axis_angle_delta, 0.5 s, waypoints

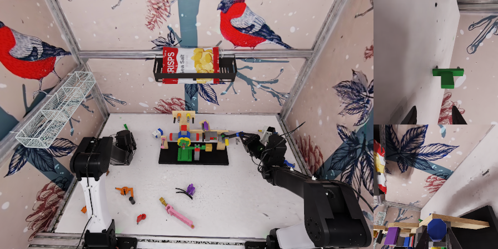R 416 -228 180, 88 44 -19, 1 -41 -91, 18. L 527 363 36, 88 28 -39, 35 18 92, 38. Camera -120 -6 802, 70 4 -72, 3 -100 -2

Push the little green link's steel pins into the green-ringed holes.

right position: 0.0 0.0 0.0; rotation: -0.74 -0.02 0.67 0.4; gripper: 0.5
left position: 1.6 1.3 1.0; rotation: -0.34 -0.78 0.53 3.9; gripper: 3.9
